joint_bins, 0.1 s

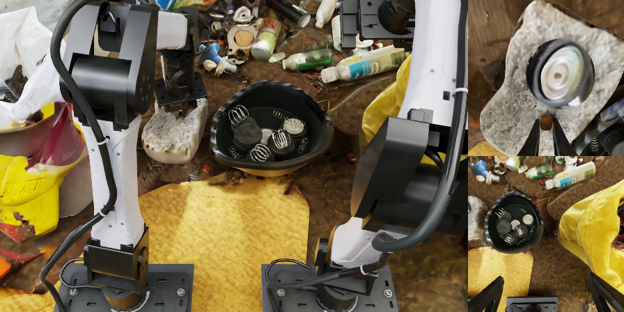R joints -13 77 98 -84 -5 -12, 272 -217 362, 47 -1 -88, 1 -100 1, 92. L joints -11 114 79 -47 -6 -30, 393 114 87, 17 9 -98, 33 -94 -3, 13. Camera -250 -2 754, 62 0 -79, 0 -100 1

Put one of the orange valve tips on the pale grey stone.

128 128 128 128 128 128 255 128 129 129 127 128 128 20
